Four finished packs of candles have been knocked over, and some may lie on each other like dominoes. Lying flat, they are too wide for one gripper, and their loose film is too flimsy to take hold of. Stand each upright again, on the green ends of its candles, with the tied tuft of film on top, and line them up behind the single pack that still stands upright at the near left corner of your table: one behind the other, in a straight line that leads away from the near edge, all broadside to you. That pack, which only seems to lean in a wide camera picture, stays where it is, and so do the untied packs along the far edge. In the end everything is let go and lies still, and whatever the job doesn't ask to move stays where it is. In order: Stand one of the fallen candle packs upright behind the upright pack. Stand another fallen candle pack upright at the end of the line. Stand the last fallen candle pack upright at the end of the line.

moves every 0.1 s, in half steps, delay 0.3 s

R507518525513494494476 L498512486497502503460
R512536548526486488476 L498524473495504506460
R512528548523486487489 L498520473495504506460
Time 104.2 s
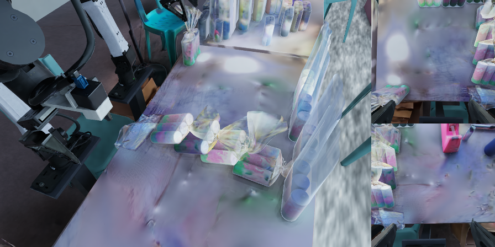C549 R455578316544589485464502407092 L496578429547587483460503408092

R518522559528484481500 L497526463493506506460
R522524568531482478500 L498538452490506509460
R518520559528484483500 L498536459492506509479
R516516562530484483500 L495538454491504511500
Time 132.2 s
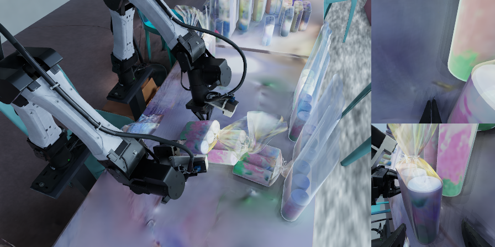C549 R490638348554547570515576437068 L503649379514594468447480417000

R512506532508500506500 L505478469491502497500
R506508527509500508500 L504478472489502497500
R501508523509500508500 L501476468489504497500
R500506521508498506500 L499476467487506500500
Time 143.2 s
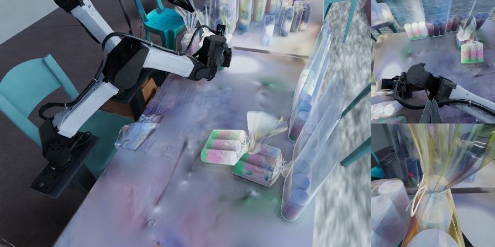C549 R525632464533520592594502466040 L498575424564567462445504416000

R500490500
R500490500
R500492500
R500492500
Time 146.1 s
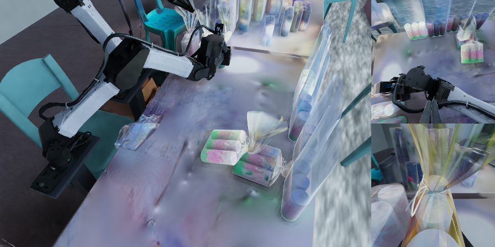C549 R525630466534516593594498466044 L498575424564567462445504416000

R502572493490498515500
R500582492490500515500
R497594490489500518500
R497596489489500518500
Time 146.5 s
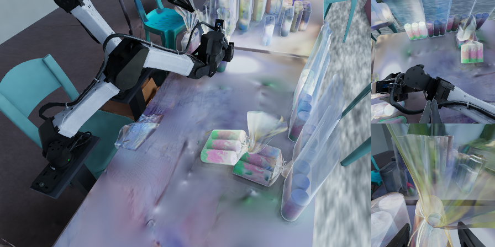C549 R526626467535512593594495466059 L498575424564567462445504416000

R497596489489500518500
R497596489489500518500
R495590491491500517500
R494580493492500515500
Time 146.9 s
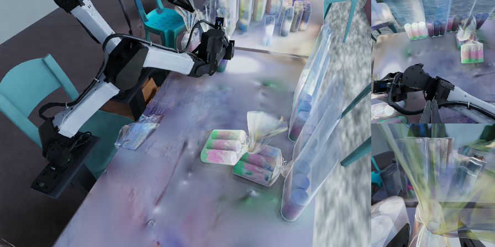C549 R527625467534512593594495466059 L498575424564567462445504416000

R493554496495500510500
R494526495497500505500
R497512497
R498506499
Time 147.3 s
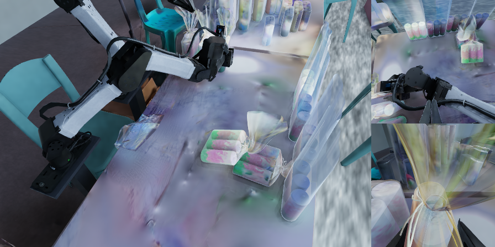C549 R526633467533517593594499466059 L498575424564567462445504416000

hold
hold
hold
hold
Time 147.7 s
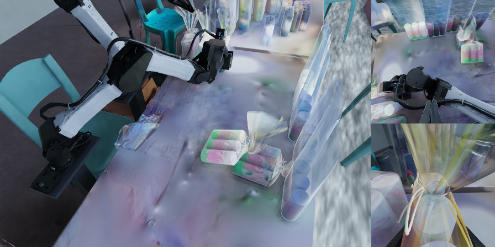C549 R525636467533519593594501466059 L498575424564567462445504416000

R500496500
R500496500
hold
R500496500
R500496500
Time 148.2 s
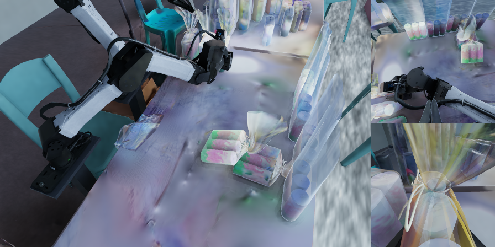C549 R525637467533519592594501466059 L498575424564567462445504416000

R500496500
R500496500
R501494502
R500496500
R498492492 L501500498498502501540
R495490485 L503500495499502502540
R491480469500502500500 L504500493497504505540
R491454457503504497500 L505498490495506506529
R490424438504508493500 L506496484495508506519
R488400426505510490500 L507494481493510506505
R494402437507508489500 L506494484495510506500
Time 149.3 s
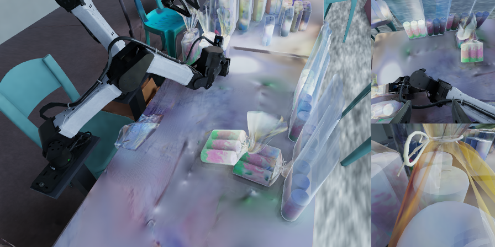C549 R522644464532523592594504466059 L498576424562568461445502417056

R500412431504510499460 L506494479494512508500
R501430425500510513460 L507496475494514508500
R500440429499510517463 L509496474493514506500
R507436425501514518481 L510498470493518511500
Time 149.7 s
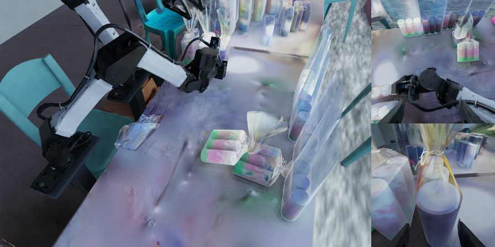C549 R519637454536522591593503462049 L500576422557570458443498418067

R508438421500516521500 L510500464491520513500
R509444426499514519500 L512500463491520511500
R514442421501516516500 L512504457489522514500
R513446417501518516500 L513502452488524514500
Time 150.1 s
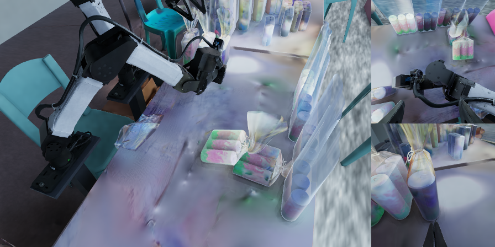C549 R518634442538531587589514456000 L502577420550573454440491421067

R510448420501518516500 L514504450488524514500
R511448417501520516500 L517508445486524517500
R510448414501522516500 L517510439484524517500
R511450411500524515500 L519512438484524517500
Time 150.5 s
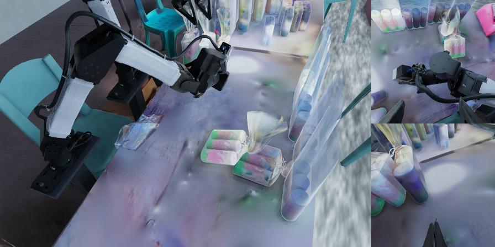C549 R520632429541539582582524448000 L505579415538575447435481426067

R512450409500524515500 L516518435482526518500
R510452407498526515500 L517520432482526518500
R509452405498526515500 L517522430482526518500
R509454433498520507500 L509512447486520510500
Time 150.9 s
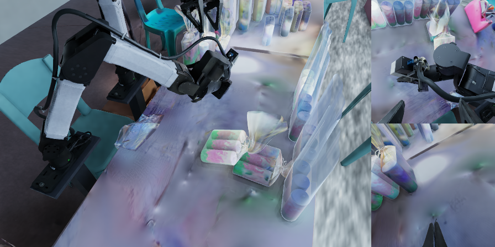C549 R521630418543546578573532440000 L508582409526576440432470433067

R509454431497522505500 L508514450484518511500
R505456425498524509500 L509516445484518511500
R504452409497526511500 L512526436484522515500
R507454425497522505500 L507524448485518513500
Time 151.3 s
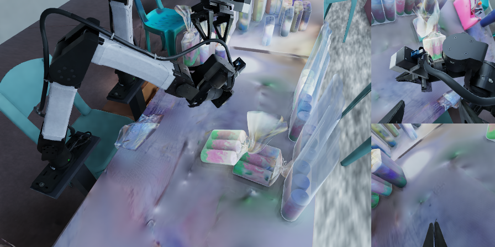C549 R522628404546553571561540431000 L512587400510574433429458443067

R507450425497522503500 L506524450485518513500
R502450422498524507500 L504522449484518511500
R502446410497528509500 L506530442483520513500
R509444424496524501500 L500526452487516512500
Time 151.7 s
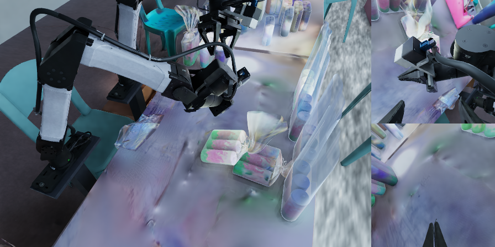C549 R521627392548559565549544425000 L515592393499570429430449451067

R509438426496524499500 L500526458486514510500
R504434424496524501500 L498522459486514510500
R504430409497528503500 L501528454484516511500
R514428427496522495500 L499524461488514510500
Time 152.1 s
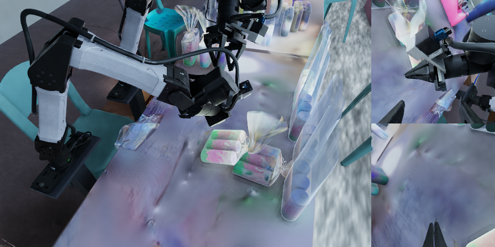C549 R519628381548565559535547419000 L517598386489567426431442458067

R512426428496522495500 L496524466488512510500
R502428424496522499500 L497520468488512508500
R498428409494528502500 L496524466486512508500
R508428429494522493500 L496520472488510508500
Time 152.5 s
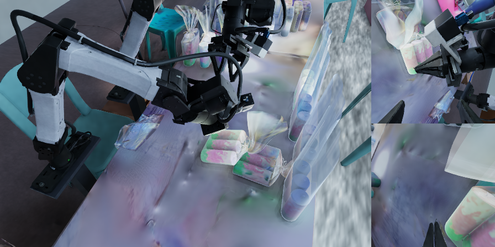C549 R517626369548570553521549415000 L518603382482563424432436463067

R504428430494522493500 L495518476490510507500
R495432426494524500500 L495514476489508505500
R490432411492528502500 L494518475489510505500
R490428403492530502500 L493518477490510507500
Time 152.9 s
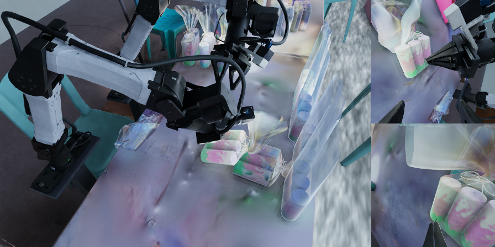C549 R515624359548574547509549413000 L518607379477560423434432468067

R486428404492530502500 L494520479490508507500
R486432410492528500500 L494516481491506505500
R485450415491528505500 L494512481491506505500
R485466421491528511500 L491514484492506507500
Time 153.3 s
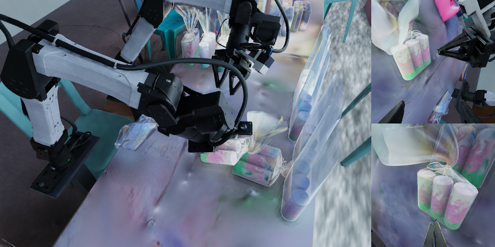C549 R511622347546579540492549413000 L518611377472557423436429471067

R495470441492520507500 L494514485493506506500
R509492466492514500500 L492528481493506504500
R514514485493508498500 L490536480494504502500
R513528494496506499500 L485544479495504504500
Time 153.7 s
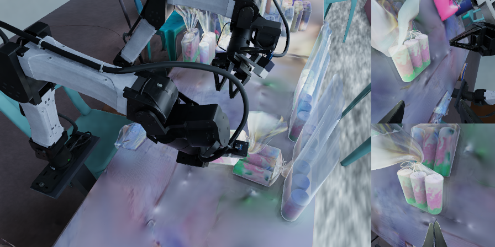C549 R507619335543584533476546414000 L518612377470555422437428473067

R500540500497504505500 L480540483496504507500
R498536501500504506500 L483524484495502506500
R499530502499502504500 L485520486495502506500
R499528504 L485518486498502507500
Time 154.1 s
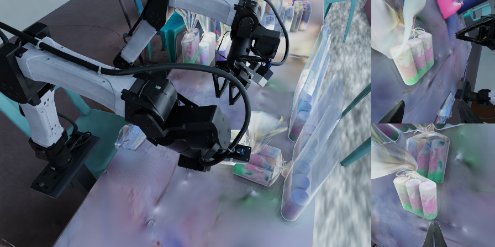C549 R509620332547583529474544414000 L517618375469555422436428475067

R499526504 L485516486497502505500
R500526506 L485520486497502505500
R502526508 L484522488498500507500
R500526506 L486516488498500507500
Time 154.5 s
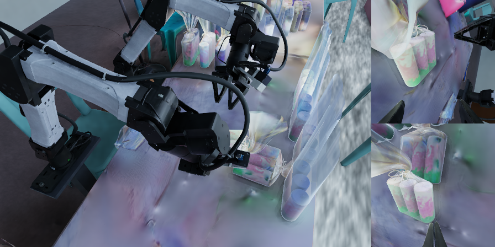C549 R509624332547584529473545415000 L517621374469555422436428475067

R499522504498502507500 L485510490498500507500
R499516502 L487502491495502506500
R501510502 L487502491495502506500
R501508502 L487500491
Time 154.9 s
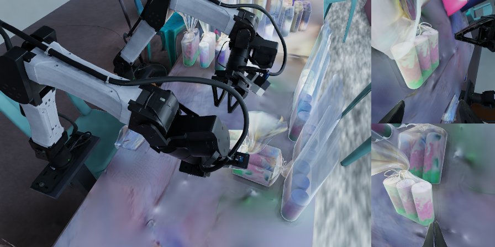C549 R509626333547583529474545415000 L517624374469555422436427475067

R501508502 L487500491
R501508502 L488502493
R501506502 L492500494
L497498497
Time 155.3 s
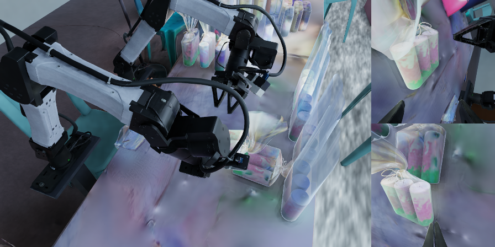C549 R509627333546584529473544415000 L516625373469554422437427475067

hold
R502496499
R502496499
R504496499
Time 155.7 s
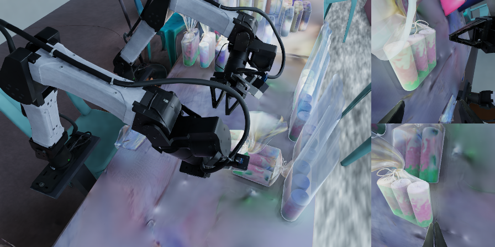C549 R509628333545585528472543414000 L515625372467552421438425476067

R504496499
R504496499
R504494499
R504494499
R504494499
R504494499
R502496499
hold
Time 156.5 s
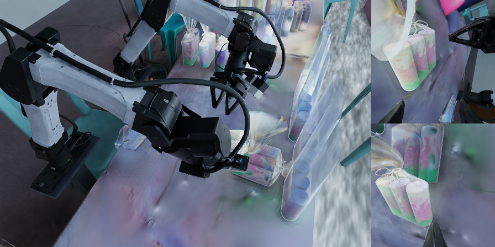C549 R509628333544585528471543414000 L515625372467552421438425476067

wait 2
R504500501499498498500 L504500499503498503500
R508502500499496498500 L510502497507496508500
R509532502 L521528492507496508500
R505564503 L533558484504496507500
R495560506 L524558489505498509500
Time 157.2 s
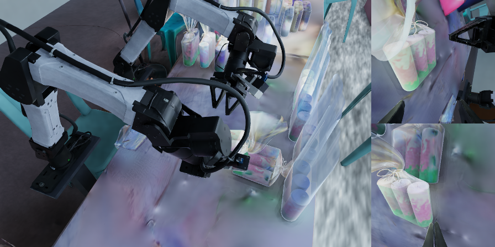C549 R509628333545585528471543414000 L515625372467552421438425476067

R479580513505496509500 L525562486504498507500
R483586511504496507500 L530556483
R479584515503496510500 L534562481504498499500
R470578517504496513500 L530572483
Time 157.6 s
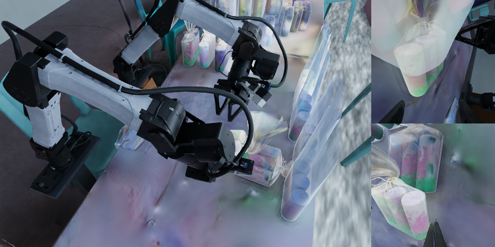C549 R513633332548584527473543414000 L517631371465552422441423475067

R466562519503496516500 L524558489506498500500
R465552517503498516500 L517542493508498500500
R476536518502498512500 L510520491506496498500
R483526520500498508500 L507510488
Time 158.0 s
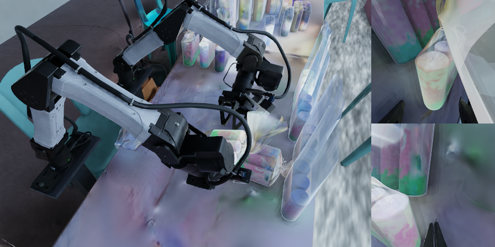C549 R512642333546585527472543414000 L521639368466552422440424475067

R492514523501498504500 L495508483505498503500
R501506525502500499500 L485504479506498507500
R505502524501500498500 L479502473504500507500
R505500524503500497500 L474502468504500507500
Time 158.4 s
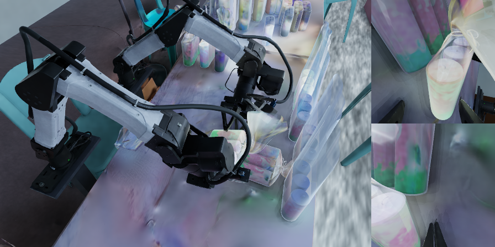C549 R511644335543585528473543414000 L523643366467553422439425475067

R501500523506498498500 L473500466504500505500
R500500521506498498500 L472498469504500505500
R500498521508496498500 L476494474504500507500
R501498523508496498500 L479492479504500507500
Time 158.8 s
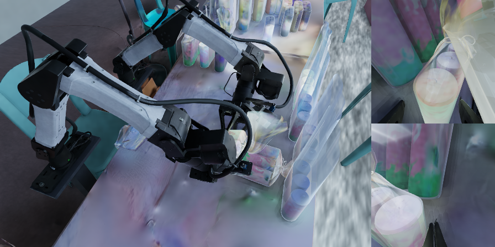C549 R514644339545585529475543413000 L520643361466551421440424477067

R500498521508496498500 L481474487502498506500
R500498521508496498500 L482462495499498504500
R499498517508496498500 L485452500497498503500
R498498515505498496500 L491450498
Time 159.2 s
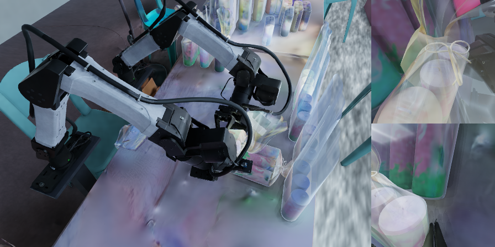C549 R514644340545584530475544414000 L517643356463550422441422478067

R498500515506498498500 L492442494490500501500
R496500514506498498500 L491436492486502502500
R494502514506498500500 L493436490484502501500
R493502512 L495434485479504500500
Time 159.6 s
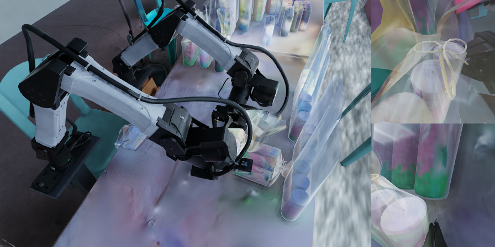C549 R514643340545584530476544414000 L514642356462550422443421477067

R494502508 L497434482475506499500
R494502502502500501500 L501438481474506497500
R494500495498502501500 L506446477474506495500
R495500491 L507460481477504499500
